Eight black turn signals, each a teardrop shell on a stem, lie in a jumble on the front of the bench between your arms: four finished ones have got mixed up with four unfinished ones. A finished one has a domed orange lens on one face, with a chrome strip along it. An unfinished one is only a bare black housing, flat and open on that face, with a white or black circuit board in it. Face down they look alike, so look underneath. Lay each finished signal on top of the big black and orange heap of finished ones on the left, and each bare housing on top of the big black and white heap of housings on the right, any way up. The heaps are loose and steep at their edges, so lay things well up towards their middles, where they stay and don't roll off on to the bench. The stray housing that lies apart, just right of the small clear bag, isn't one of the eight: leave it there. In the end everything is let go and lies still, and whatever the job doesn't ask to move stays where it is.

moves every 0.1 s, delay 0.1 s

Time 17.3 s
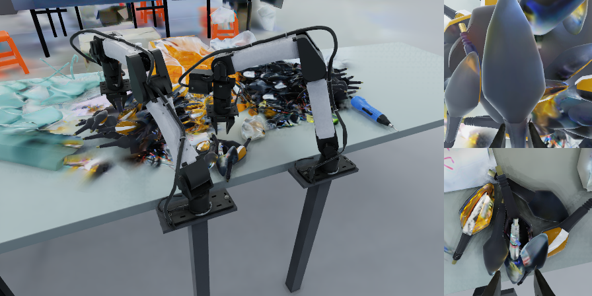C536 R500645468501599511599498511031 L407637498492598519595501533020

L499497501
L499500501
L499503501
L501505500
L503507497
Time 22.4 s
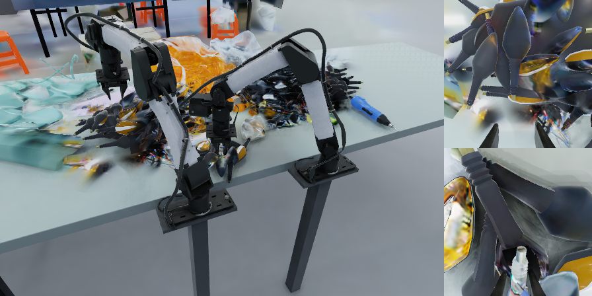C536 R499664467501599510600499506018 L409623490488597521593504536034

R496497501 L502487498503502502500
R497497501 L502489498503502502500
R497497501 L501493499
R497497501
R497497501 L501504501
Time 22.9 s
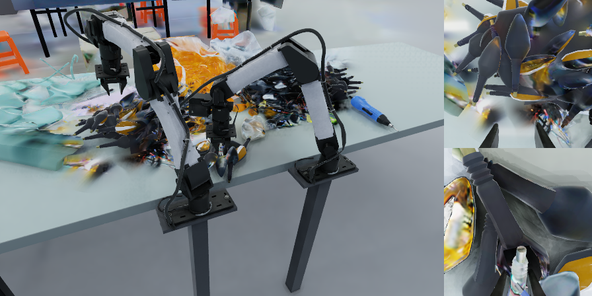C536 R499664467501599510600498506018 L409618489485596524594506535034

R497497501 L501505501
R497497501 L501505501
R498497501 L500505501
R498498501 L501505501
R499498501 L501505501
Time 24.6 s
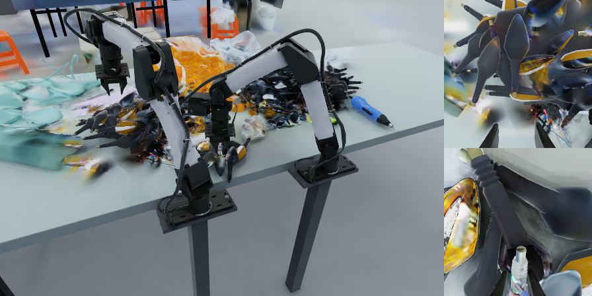C536 R499663467501599510600498506018 L410618489485596524594506534034

R496461506501497502490 L510506497499503499506
R495455509502494504490 L520508493498506499506
R496451511503492504490 L528506490497508499500
R497459511503493505490 L523500494499507500500
R500460517505490506490 L528501496499509500500
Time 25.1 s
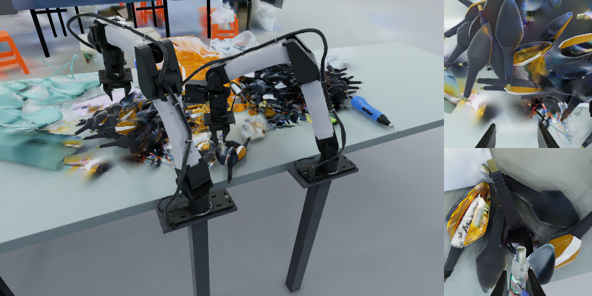C536 R498651468504599510599495510018 L414621485488597522595505531040

R506459523506487504490 L535506494498511500500
R509455528507484503490 L541509491497513499500
R506461524507486504490 L532505495498511500500
R509465526507485504490 L531505495499511500500
R514468530507484502490 L533509493498511500500
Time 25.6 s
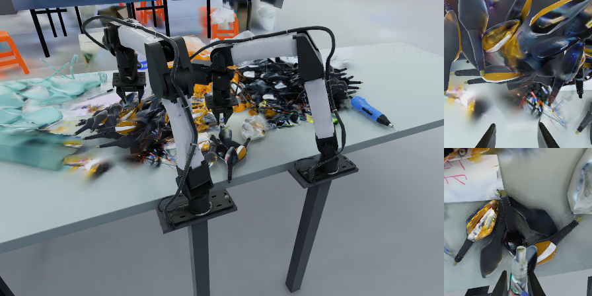C536 R500639475500599514597496523018 L426623482491597522598505519040

R518466536508482502490 L540512490497513499500
R513470529507485503490 L531508494498510499500
R514469529508484502490 L530509493498510499500
R516470530508483501490 L533512492498511499500
R519468536509482500490 L539515490497513499500
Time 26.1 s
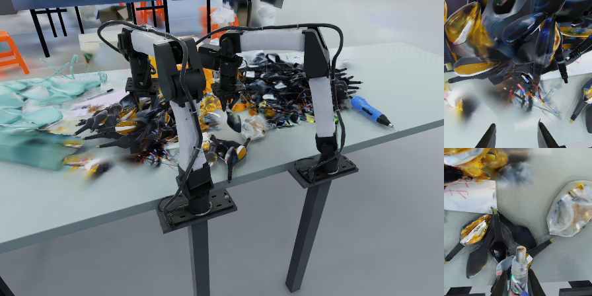C536 R505631487498598520592495538018 L439626477494598520600505507040

R516471529508484501490 L530511494498510499500
R516471529508483501490 L530512494499510499500
R518472530508483500490 L532516493498511499500
R521470536509482499490 L538518489497513498500
R517474528508485499490 L529513493498510499500
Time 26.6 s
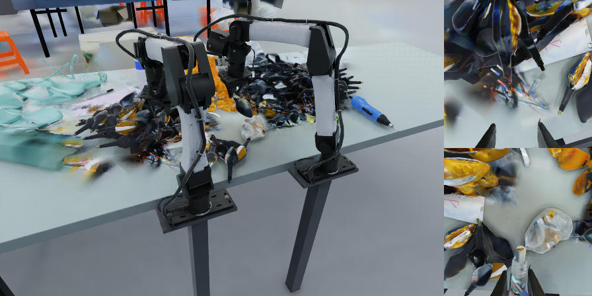C536 R511624499495597525584491553018 L452632473498598519600504492040

R517475528508484499490 L528514493499510499500
R518475530508483499490 L531518492499511499500
R522474536509482498490 L536522489497512498500
R517476528508484499490 L528516492497509498500
R516478528509483499490 L526516493498509498500
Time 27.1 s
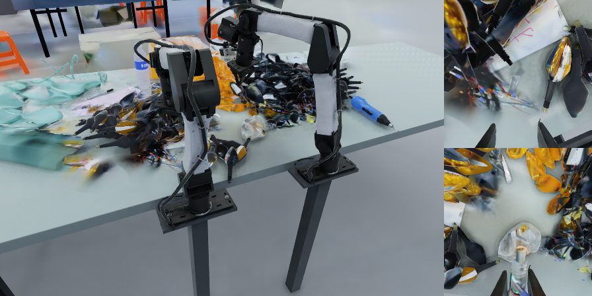C536 R519619512494595530574484565018 L464638469501598517598503478040

R516478531509483499490 L526518493499509498500
R519477537510482499490 L531521490498511498500
R514479528508485500490 L524517492498508498500
R513483528508483499490 L519514494498507499500
R512485531508482498490 L516512495498506499500
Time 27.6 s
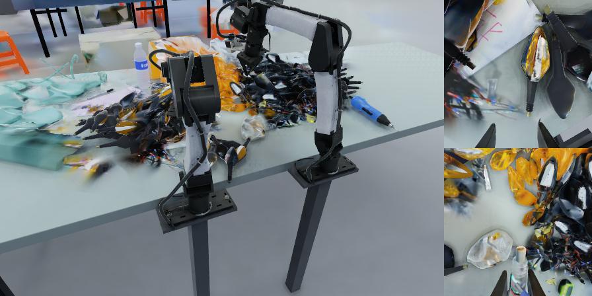C536 R526614525492593537562476574018 L473644466505599517595501468040

R516485537509482498490 L518512495498506499500
R511490529507485498490 L514510496498504499500
R510496529506484496490 L510507497498502499500
R510499533505483496490 L506504498
R513499540506482495490 L505503499
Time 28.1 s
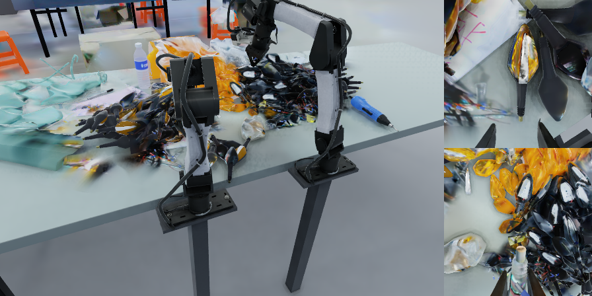C536 R532610538489589544549467580018 L477647464506599516593501462040

R510499531505485496490 L504503499
R509499529506484496490 L504503499
R509499532507483496490 L504503499
R513499539508482495490 L504503499
R511501531505485496490 L504503499
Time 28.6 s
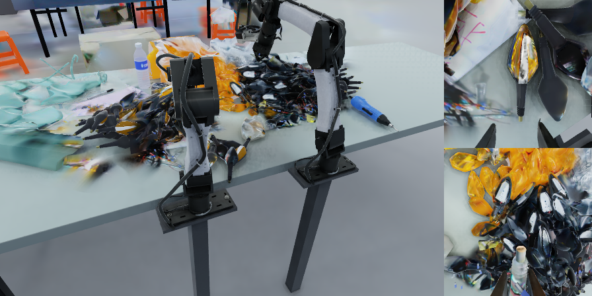C536 R539610552487586549535458584018 L477647464506599516592501462040

R509503530505484495490 L504503499
R509502534507484495490 L503503499
R512503540508483495490 L501503499
R510504530506486496490 L501502500
R510506529506485495490 L501502500
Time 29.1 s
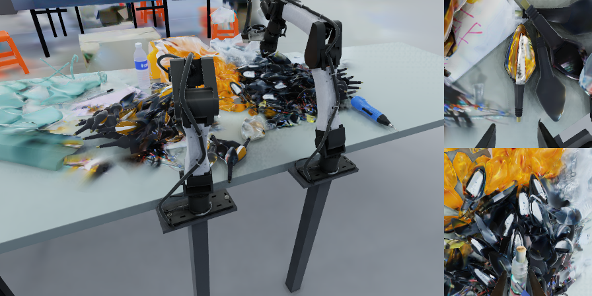C536 R546612567485584553519450584018 L478647464506599515592500461040

R509506532507484495490
R512507539509483494490
R511508530506486495490
R509511527506486495490
R506510526507486496490
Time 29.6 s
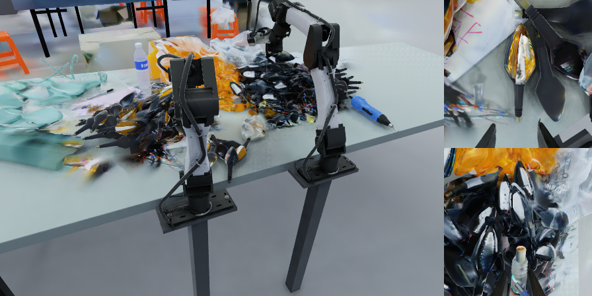C536 R552615579483581557503443582018 L478647464506599515592500462040

R506510525507487496490
R507512521504489496490
R505511517503490496490
R503508515503492498490
R501505513503494499490
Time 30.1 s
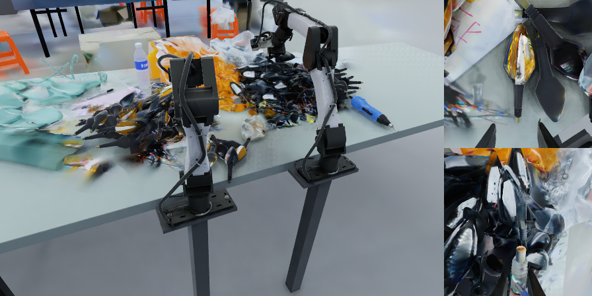C536 R555620588482579559490439578018 L478648464506599514593500462040

R501503512503496501490
R501503511502497501490
R502504511502497501490
R502505510502497501490
R502505509
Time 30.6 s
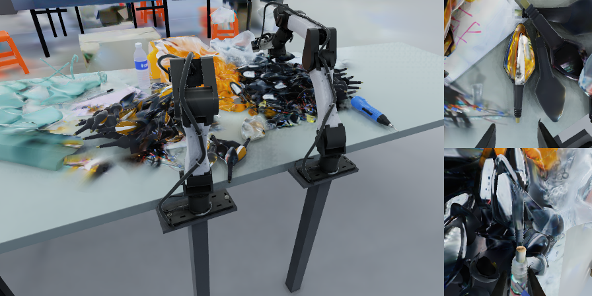C536 R556622591481578560488437577018 L478648464506599514593499462040

R501504507
R500502505
R499501505
R499500504
R499500504
R499500504
R499500504
R499500504
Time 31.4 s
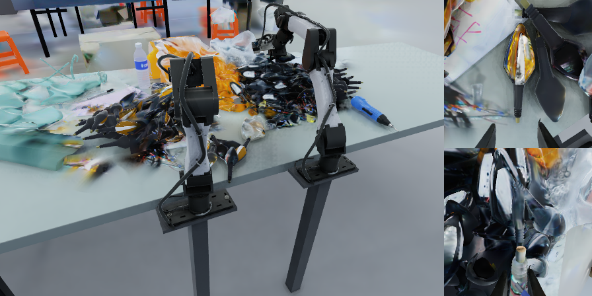C536 R557623592481577560487437577018 L478648464506599514593499462040

R500501503
R499501503
R499501503
R500501503
R500501502
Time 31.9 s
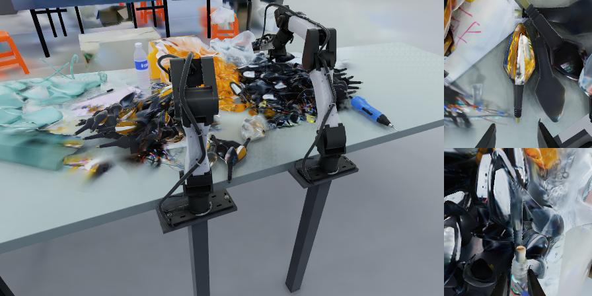C536 R557623593480577560487437576018 L478648464506599514593499462040

R500500502
R500501502
R500501502
R500501502
R500501502
R500501502
R500501502
R500501502
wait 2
R499502500
R499502500
hold
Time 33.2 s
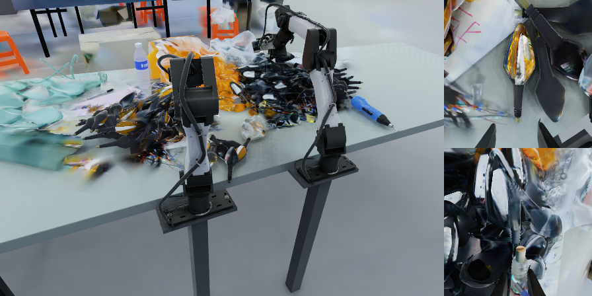C536 R557623593479577561487436576018 L478648464506599514593499462040

hold
R500504500
R500507500
R500510498
R501515495497501500490
R501513495
R501509495
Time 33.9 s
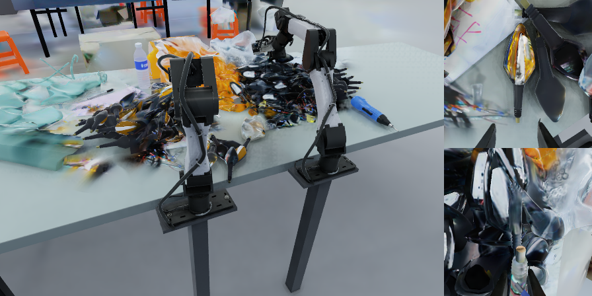C536 R557625594478576561487436575018 L478648464506599514593499462040

R501508495
R501508495
R501506494
R502504494
R502504494
